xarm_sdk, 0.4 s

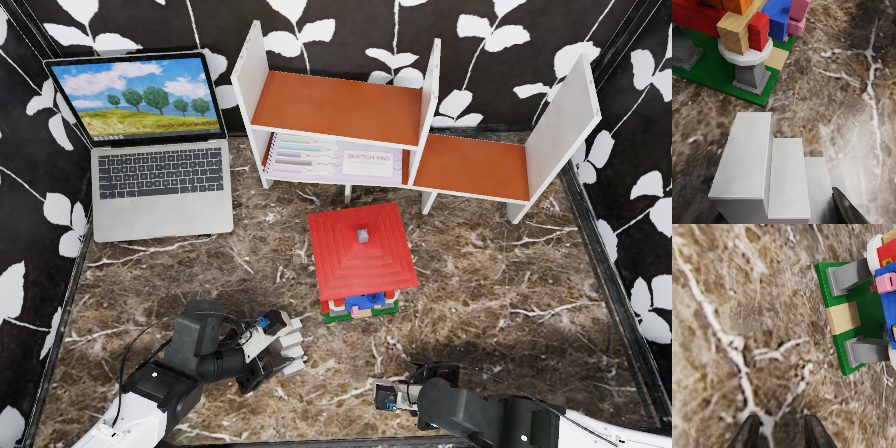R 139 -92 64, 52 43 -74, 85 -18 50, 31. L 190 127 71, 29 -72 -63, -89 -44 10, 51. Camera 22 40 818, 49 -2 -87, -3 -100 1
right.set_servo_cartesian([138.8, -92.0, 64.2, 145.9, -27.1, 95.4])
right.set_gripper_position(272)
left.set_servo_cartesian([190.2, 126.9, 71.0, 171.2, -50.0, -56.7])
left.set_gripper_position(451)

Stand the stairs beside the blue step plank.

right.set_gripper_position(279)
left.set_servo_cartesian([182.7, 41.5, 94.0, 187.8, -66.2, -88.3])
left.set_gripper_position(318)
